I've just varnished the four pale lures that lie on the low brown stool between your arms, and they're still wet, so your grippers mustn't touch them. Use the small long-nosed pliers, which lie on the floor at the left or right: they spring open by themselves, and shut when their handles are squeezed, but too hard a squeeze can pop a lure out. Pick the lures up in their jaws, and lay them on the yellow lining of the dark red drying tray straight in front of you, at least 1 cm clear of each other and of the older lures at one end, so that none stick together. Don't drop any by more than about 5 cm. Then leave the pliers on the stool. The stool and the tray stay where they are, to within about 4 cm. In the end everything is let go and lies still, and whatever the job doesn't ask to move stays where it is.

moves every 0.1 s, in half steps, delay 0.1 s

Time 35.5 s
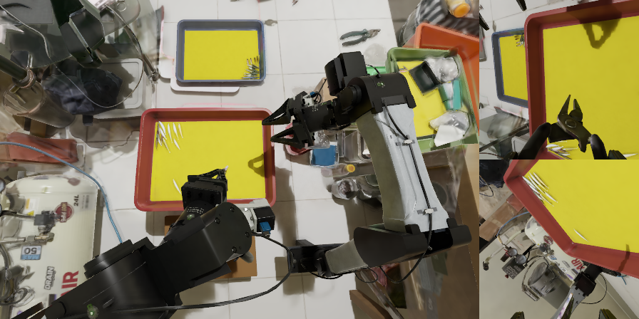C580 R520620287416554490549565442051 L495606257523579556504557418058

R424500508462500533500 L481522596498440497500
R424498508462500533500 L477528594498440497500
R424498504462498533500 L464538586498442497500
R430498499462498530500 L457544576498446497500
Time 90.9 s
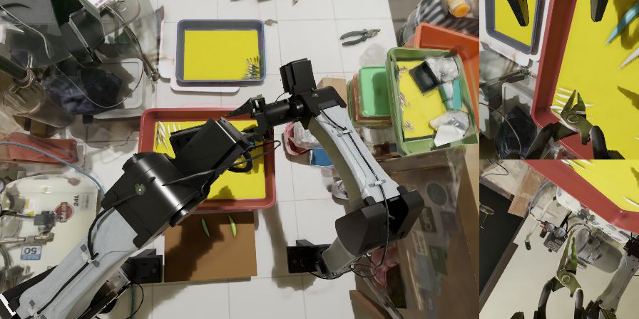C580 R498625291405525480530554422051 L481615279491584554524555420057

R471502481489496505500
R473504477488496504500
R478496474487494502500 L498496497
R483488477491494502500 L498494497
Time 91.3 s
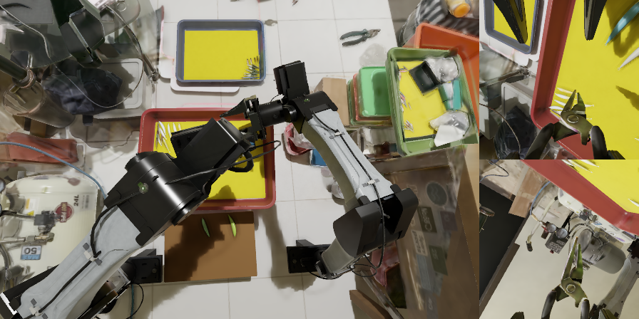C580 R494627292405524480530552420051 L482616279491584554524554419057

R487486479495496504500 L499492498
R490484483498496504500 L499492498
R491486482498496504500 L499492498
R492486479498494504500 L499494498
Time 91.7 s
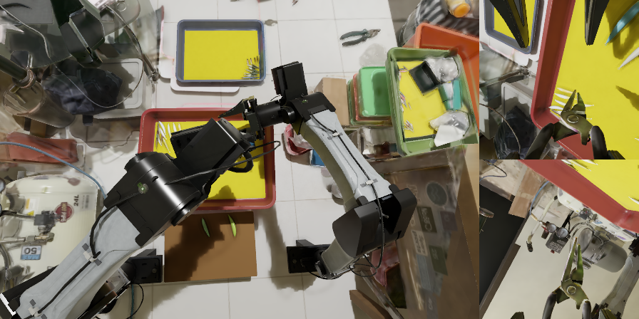C580 R494627292405523480530551419051 L481615279491584554524555420057

R492486479498494504500 L500496500
R493484483498496504500
R498486487
R500488493
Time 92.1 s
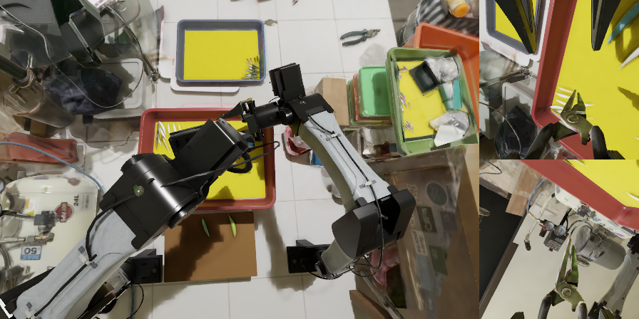C580 R492626289405523478531550419051 L481615279491583555524555420057

R500490497
hold
hold
hold
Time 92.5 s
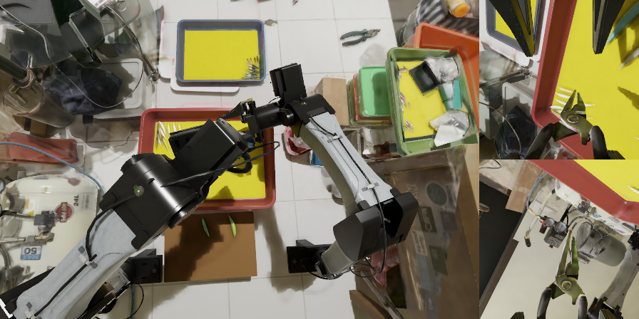C580 R493625289405522477531551419051 L481615279491583555524555420057

hold
R481504491499498498500
R462508486495494496500
R449512478489494495500
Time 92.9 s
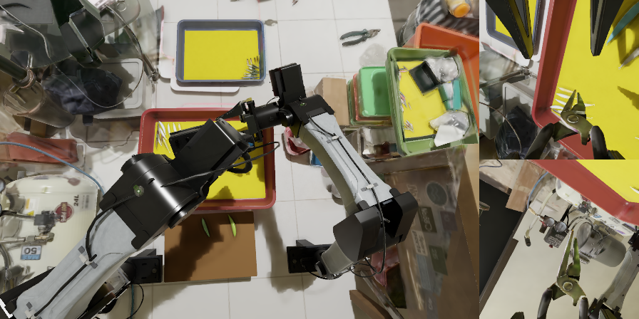C580 R490625288405521476532551420051 L481615279491583555524555420057

R450514482489496495500
R466520490487500492500
R475524496486504491500
R477524502491504492500
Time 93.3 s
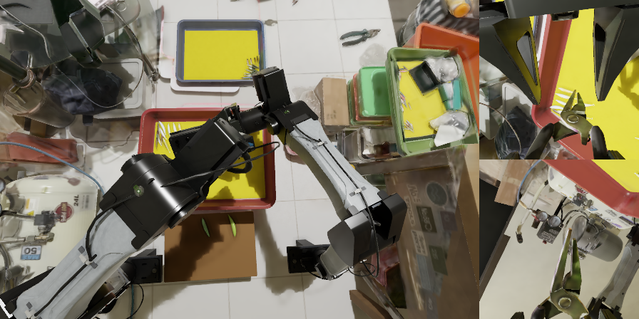C580 R483624284406520472534550421051 L481615279491583554524555420057

R478524501491504492500
R480524500494504492500
R482526503495506494500
R485524503495506494500
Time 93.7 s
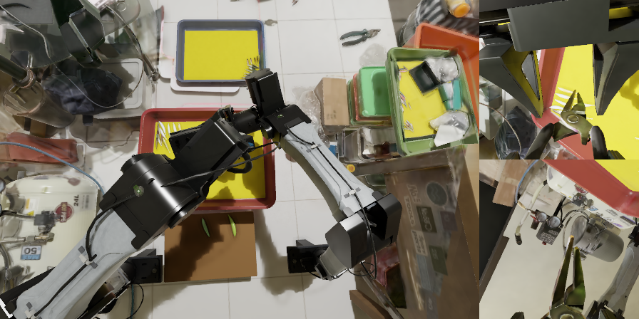C580 R479625283406520471535549420051 L481615279492583554524555420057

R485520503494506492500
R485516503495504494500
R489514505498504494500
R495516506498504494500
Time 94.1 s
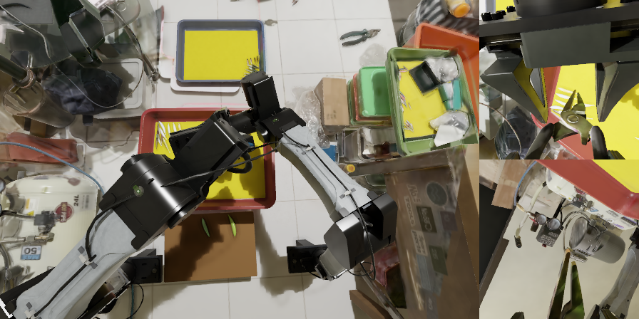C580 R477626282406520471535547419051 L481615279492583555524555420057

R497516510498506494495
R497514510499504496495
R499516508499504496490
R499514508499504496490
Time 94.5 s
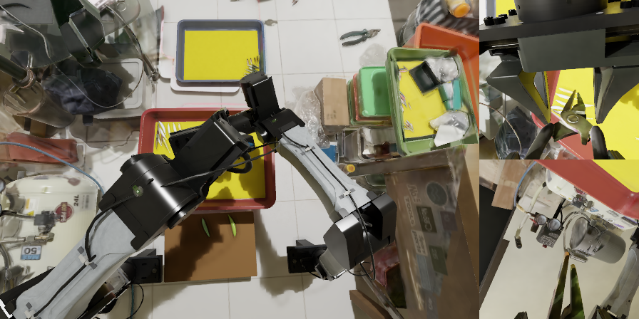C580 R477626283406521472535547419043 L481615279492583555524555420057

R499514508499504496490
R499512506499502496490
R498510504499502498490
R498508504499500498490
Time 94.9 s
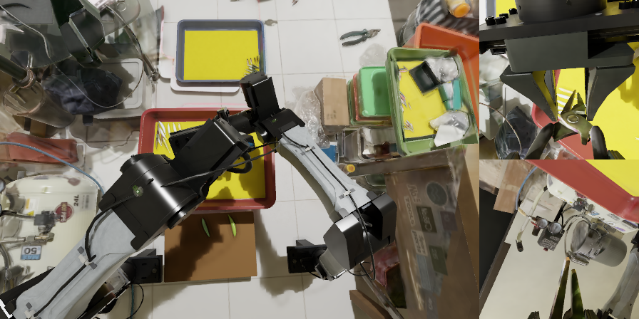C580 R477627283406522473534547419027 L481615279492583555524555420057

R498508501499500498490
R500506503499500498490
R500506503500500500495
R500506503500500500495
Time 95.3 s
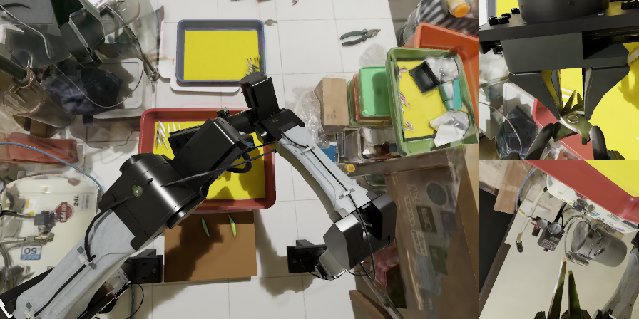C580 R477627283406522473535546418023 L481614279492583555524555420057

R500506503500500500495
R500506503500500500505
R500506503
R500506503
R500506503
R500504503
R500504503
hold
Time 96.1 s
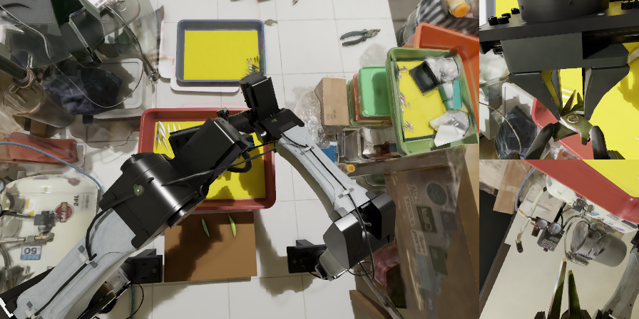C580 R477628283406522473535546418023 L481615279491583554524555420057

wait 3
L500498497500500500516
L500498497500500500516
R500496500 L502498499500500500509
R502482496
